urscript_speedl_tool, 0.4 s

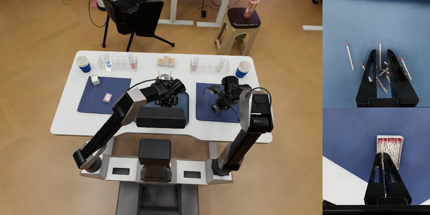R 300 874 458, -13 97 20, 82 -1 58, 3. L 35 893 509, 6 90 43, 100 -5 -3, 15. Camera 909, 0 88 47, 100 -1 0

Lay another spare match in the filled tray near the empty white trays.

speedl(in_tool([0.002, 0.000, -0.011, 0.01, -0.02, 0.02]), a=5) # right
rq_move(236) # right
speedl(in_tool([0.000, 0.001, -0.001, 0.00, 0.00, 0.00]), a=5) # left
rq_move(216) # left
